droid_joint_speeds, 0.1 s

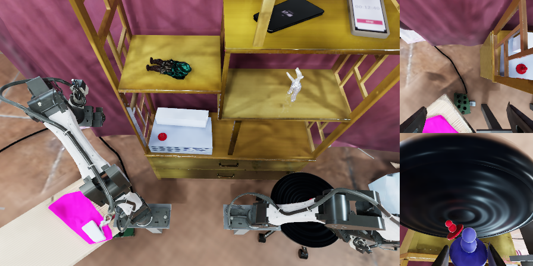R joints -100 122 81 -71 -15 37, -5 -523 8, 32 29 -90, -65 76 1, 41. L joints 40 89 111 -89 19 37, 275 381 311, 49 -1 -87, -1 -100 0, 92. Camera -163 -16 983, 49 1 -87, 2 -100 -1

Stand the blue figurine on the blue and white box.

[0.52, -0.66, -0.22, 0.00, -0.10, -0.11, 0.58, 0.00, 0.00, 0.00, 0.00, 0.00, 0.00, 0.00]
